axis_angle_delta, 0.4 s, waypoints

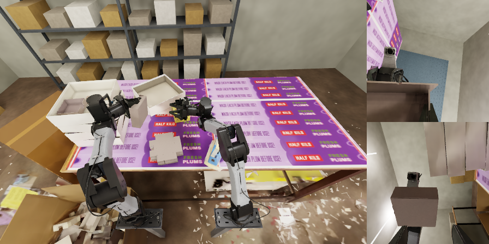R 469 82 275, 5 99 10, -13 10 -99, 49. L 430 226 381, 67 -74 -2, 20 16 97, 1. Camera -125 6 860, 65 2 -76, 0 -100 -2

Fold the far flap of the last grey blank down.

right position: 1.8 -1.2 1.0; rotation: 0.18 -0.49 -0.85 7.7; gripper: 5.0
left position: 1.0 5.0 4.0; rotation: 0.59 -0.60 0.55 10.3; gripper: 0.0
